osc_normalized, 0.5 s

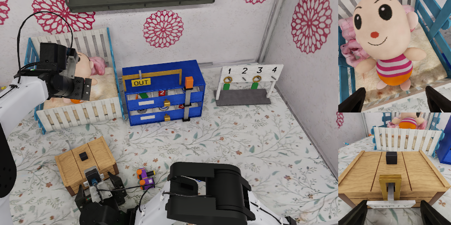R 254 147 48, 92 31 -24, 32 -95 1, 80. L 544 197 155, 68 -5 -73, -22 -97 -14, 91. Camera -119 2 745, 65 -12 -76, -18 -98 0

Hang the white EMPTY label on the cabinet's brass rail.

[0.003, 0.001, 0.001, 0.000, 0.000, 0.000, -0.72, 0.000, 0.000, 0.000, 0.000, 0.000, 0.000, -0.99]
